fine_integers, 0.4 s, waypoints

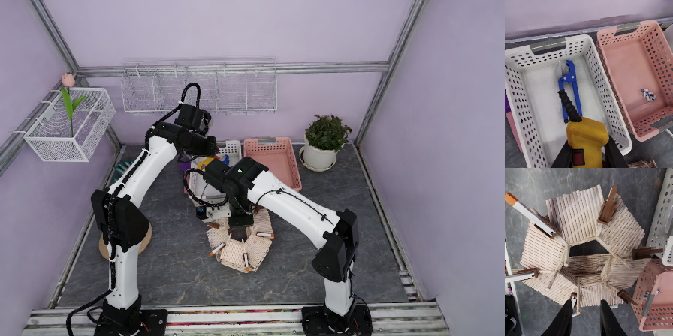R 228 -18 197, 10 6 -99, 99 10 10, 28. L 496 80 222, 51 -33 -79, -28 -94 21, 29. Camera -136 -53 874, 64 -1 -77, -2 -100 0
22832,-1838,19704,20847,23065,1736,2773,49640,7972,22163,27114,-2987,8314,2899

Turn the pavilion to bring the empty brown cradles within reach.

23236,-1085,19597,18485,25410,1135,2792,49853,8825,21669,27245,-2809,8273,0
